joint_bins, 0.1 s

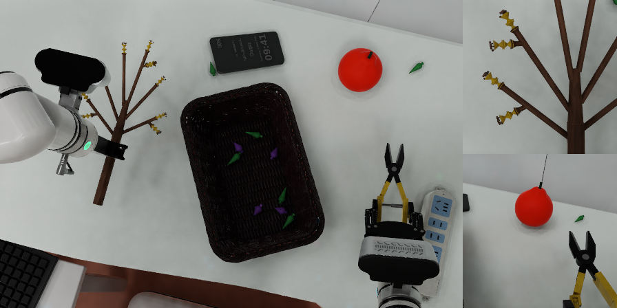R joints 37 85 -12 114 153 87 117, 335 -228 108, 79 1 -62, 14 -98 16, 50. L joints -28 -83 -67 -101 -57 86 138, 316 250 120, 13 -8 -99, -2 -100 8, 15. Camera 145 -1 1005, 24 6 -97, 24 -97 0

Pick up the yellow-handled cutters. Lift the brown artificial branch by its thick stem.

128 126 133 127 135 120 133 188 124 124 132 139 129 130 126 0
